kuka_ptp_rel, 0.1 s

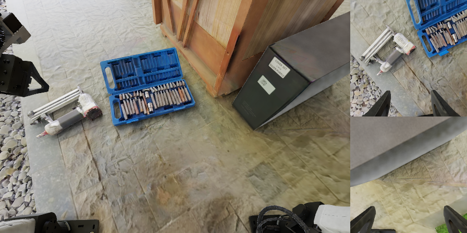R joints -41 90 110 -88 -18 -38, 275 -482 301, 46 1 -89, 0 -100 -1, 94. L joints 4 80 94 -80 6 12, 297 315 274, 40 -7 -91, -16 -99 1, 56. Camera 45 4 561, 50 -2 -86, -2 -100 1

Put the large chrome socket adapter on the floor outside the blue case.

L: PTP_REL {A1 -2.06, A2 1.30, A3 -0.27, A4 0.80, A5 -0.22, A6 1.15}
L: GRIP(55.0)
